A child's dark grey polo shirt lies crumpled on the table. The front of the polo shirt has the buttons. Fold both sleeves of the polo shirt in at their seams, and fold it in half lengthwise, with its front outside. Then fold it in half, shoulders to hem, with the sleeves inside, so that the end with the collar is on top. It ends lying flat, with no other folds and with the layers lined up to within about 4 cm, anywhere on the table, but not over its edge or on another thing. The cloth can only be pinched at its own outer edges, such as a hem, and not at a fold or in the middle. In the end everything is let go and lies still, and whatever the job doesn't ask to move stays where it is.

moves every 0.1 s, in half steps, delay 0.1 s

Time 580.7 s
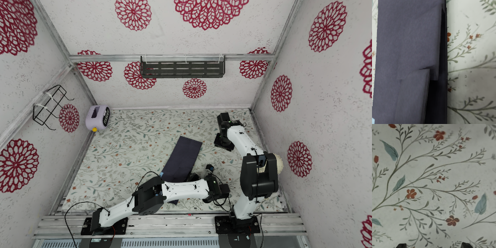C550 R548696368508597523593501464042 L505709334469563572570566472036

R372520383511388523500 L359398510476490491505
R368524385515384523500 L321430518462494498500
R368526385517384523500 L321452518454498496500
R368528383519384523500 L327470511452508491500
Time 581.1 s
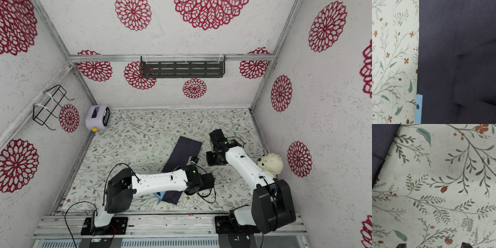C550 R530698347486596526598509518042 L483695335469572563575558470041

R368530381521386523500 L336478503451516487500
R368530379525388525500 L338486501453522483500
R368530379527390527500 L342490501455528480500
R370530381529392528500 L342500499457534474500
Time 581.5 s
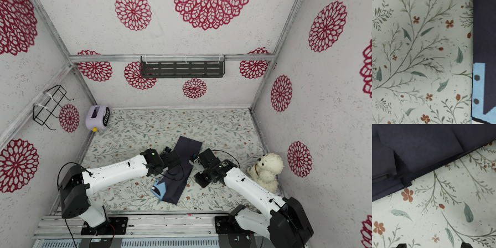C550 R511702325464591520569511571042 L453691338476586544580543459041

R370528383532396530500 L346506498462540470500
R393522408527416527500 L350512498468544466500
R413514433523436527500 L358516496474550463500
R443502471513464523500 L374522495480554461500
